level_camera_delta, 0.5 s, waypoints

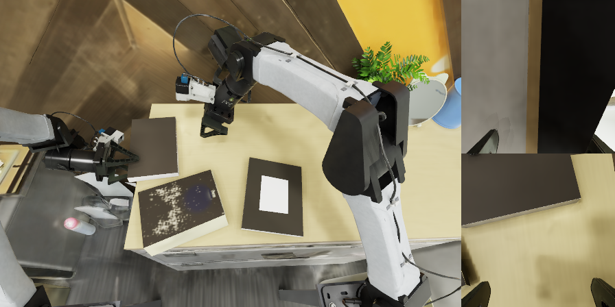R -46 464 384, -50 86 2, 5 1 100, 92. L -247 558 292, 94 33 8, 32 -94 8, 75. Camera 558, 3 85 52, 100 -4 0

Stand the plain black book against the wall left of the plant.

R499500500499500501500 L502474506505498499436
